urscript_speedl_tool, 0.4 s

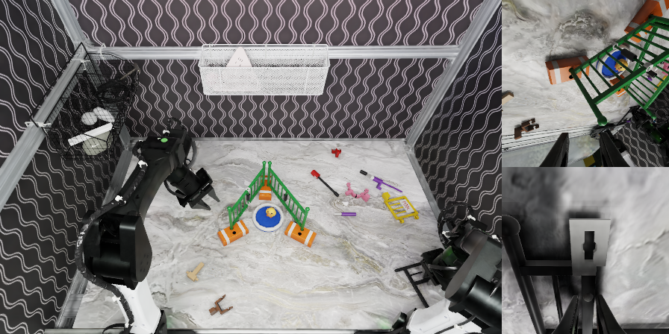R 509 878 294, 0 100 -1, 25 -1 -97, 18. L -115 714 454, 50 86 -3, 75 -42 52, 32. Camera 891, -1 78 63, 100 1 0

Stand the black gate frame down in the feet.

speedl(in_tool([0.001, -0.001, 0.000, 0.01, 0.00, 0.00]), a=5) # right
rq_move(255) # right
speedl(in_tool([0.000, 0.000, 0.000, 0.00, 0.00, 0.00]), a=5) # left
rq_move(169) # left
